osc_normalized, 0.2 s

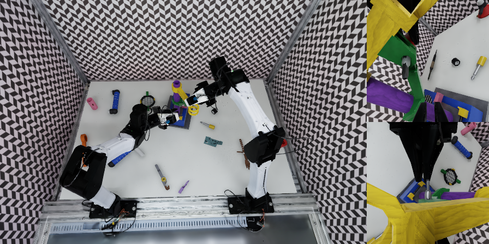R 403 -51 257, 12 65 -75, 76 42 50, 15. L 383 28 205, 53 -83 -18, -67 -27 -70, 11. Camera -92 19 943, 49 -3 -87, -3 -100 2

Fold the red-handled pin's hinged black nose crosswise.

[0.000, 0.000, 0.000, 0.000, 0.000, 0.000, 1.00, 0.005, 0.007, -0.015, 0.007, 0.002, 0.008, 0.79]
